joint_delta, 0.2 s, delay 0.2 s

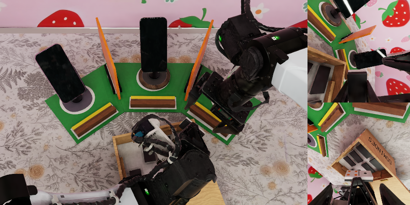R joints 23 106 96 -69 -22 58, 333 -96 178, 2 42 -91, -54 -76 -36, 76. L joints -64 109 58 24 -43 -83, 316 -71 141, 90 -28 -33, 16 -50 85, 27. Camera 6 7 759, 53 0 -85, 0 -100 0

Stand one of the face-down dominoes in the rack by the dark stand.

R511512463537493516500 L500498498524499512493
